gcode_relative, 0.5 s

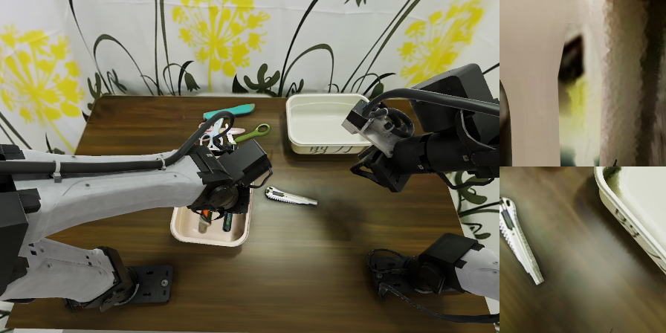R 192 -170 166, 34 34 -88, 74 -67 3, 29. L 172 89 22, 19 -8 -98, -13 -99 6, 30. Camera -21 56 596, 44 -3 -90, -3 -100 1

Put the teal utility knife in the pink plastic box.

T1 G91 G1 X0.0 Y0.0 Z0.0 A0.0 B0.0 C0.0 S30.2
T2 G91 G1 X4.0 Y-6.1 Z15.8 A-1.5 B-1.0 C0.0 S28.8
